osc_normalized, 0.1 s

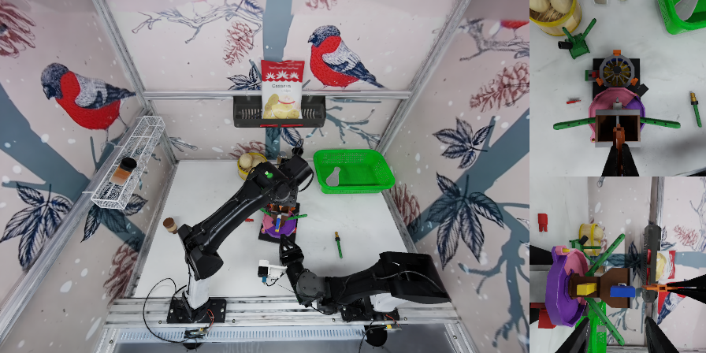R 178 2 192, 95 31 -2, 2 1 100, 50. L 295 6 290, 47 -13 -88, -23 -97 2, 3. Camera -127 74 901, 65 -1 -76, -1 -100 1

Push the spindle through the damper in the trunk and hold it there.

[-0.002, 0.001, 0.003, 0.000, 0.000, 0.000, -0.08, 0.000, 0.000, 0.000, 0.000, 0.000, 0.000, 1.00]
